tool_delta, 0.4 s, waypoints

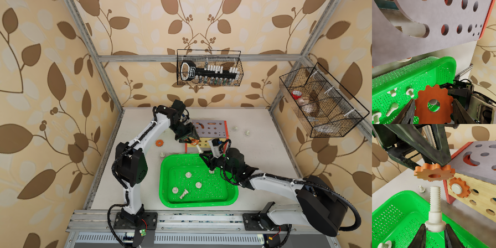R 78 721 387, -76 32 57, 65 33 68, 24. L 33 676 446, 64 77 -8, 77 -64 1, 50. Camera 875, -1 77 63, 100 1 0

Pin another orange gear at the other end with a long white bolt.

R500500500500500500476 L499498504500500500459
